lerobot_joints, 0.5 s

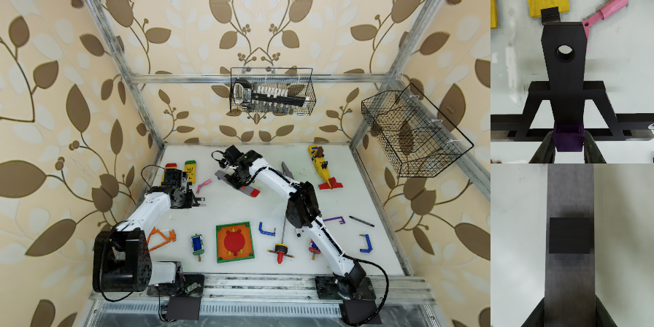R joints 45 149 145 -67 -1 -6, 405 98 84, 22 24 -95, 77 -63 2, 34. L joints 2 77 47 -36 -1 1, 303 317 97, 40 3 -92, 1 -100 -3, 24. Camera -124 31 871, 64 3 -77, 2 -100 -2
{"right_j1.pos": 44.6, "right_j2.pos": 148.7, "right_j3.pos": 144.8, "right_j4.pos": -67.4, "right_j5.pos": -0.5, "right_j6.pos": -5.7, "right_grip.pos": 36, "left_j1.pos": 2.2, "left_j2.pos": 77.0, "left_j3.pos": 46.8, "left_j4.pos": -36.4, "left_j5.pos": -1.0, "left_j6.pos": 1.1, "left_grip.pos": 25}

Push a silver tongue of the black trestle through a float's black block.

{"right_j1.pos": 48.7, "right_j2.pos": 148.4, "right_j3.pos": 144.0, "right_j4.pos": -62.6, "right_j5.pos": 11.7, "right_j6.pos": 22.0, "right_grip.pos": 0, "left_j1.pos": 0.6, "left_j2.pos": 65.7, "left_j3.pos": 32.0, "left_j4.pos": -4.3, "left_j5.pos": -0.5, "left_j6.pos": -0.2, "left_grip.pos": 0}
